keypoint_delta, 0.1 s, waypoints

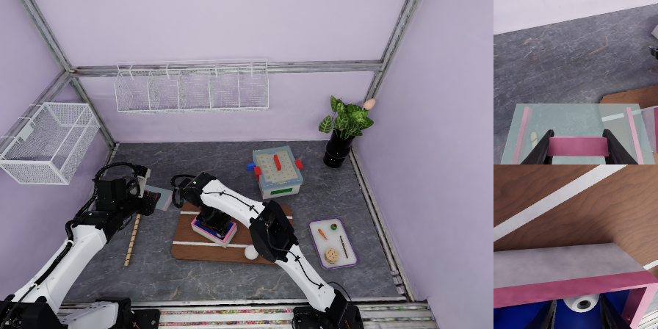R -102 829 386, 14 99 -8, 86 -16 -48, 42. L -325 713 461, 19 64 75, 97 1 -26, 46. Camera 881, -1 77 64, 100 1 0

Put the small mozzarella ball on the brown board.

R504508502507500496499501501 L500499500456501511544501489
